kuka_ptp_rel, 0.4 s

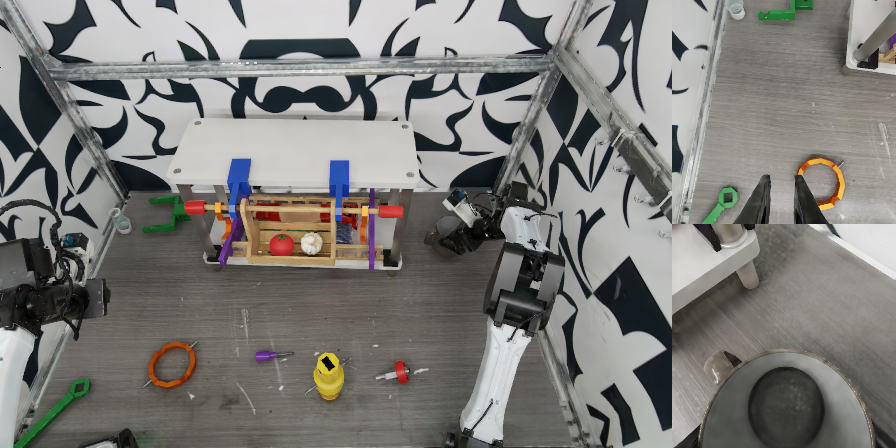R joints -20 139 116 -49 -40 -59, 535 -384 60, 45 52 -72, 73 -69 -5, 82. L joints 16 60 64 -58 7 11, 268 366 223, 57 6 -82, 9 -100 -1, 18. Camera -110 -83 889, 63 0 -77, -1 -100 -1

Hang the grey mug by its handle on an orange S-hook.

R: PTP_REL {A1 -0.03, A2 0.00, A3 0.48, A4 -0.62, A5 -0.05, A6 0.48}
R: GRIP(40.7)
L: GRIP(18.2)
